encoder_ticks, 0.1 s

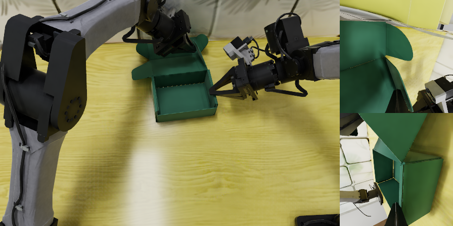R joints 17 108 58 -13 -57 27, 321 -64 70, 0 87 -49, 4 -49 -87, 0. L joints -26 134 111 -41 38 -42, 443 -19 78, 3 -69 -72, 10 -72 69, 0. Camera 5 65 635, 42 -3 -91, -5 -100 1
2236,3282,2703,1903,1404,2358,0,1753,3576,3313,1580,2475,1575,0

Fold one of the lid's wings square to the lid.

2236,3282,2703,1895,1414,2361,0,1743,3581,3330,1588,2458,1561,0
